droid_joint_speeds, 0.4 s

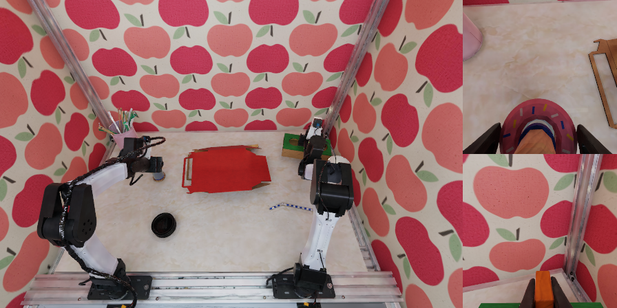R joints -11 120 66 56 3 -1, 576 -429 188, 97 -25 2, -25 -97 1, 14. L joints -4 99 65 -15 1 -1, 456 271 104, 65 -5 -76, -8 -100 0, 73. Camera -139 -82 861, 65 1 -76, -1 -100 -2

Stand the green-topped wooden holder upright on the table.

[0.02, 0.08, -0.03, 0.05, 0.02, 0.02, 1.00, 0.00, 0.00, 0.00, 0.00, 0.00, 0.00, 0.26]
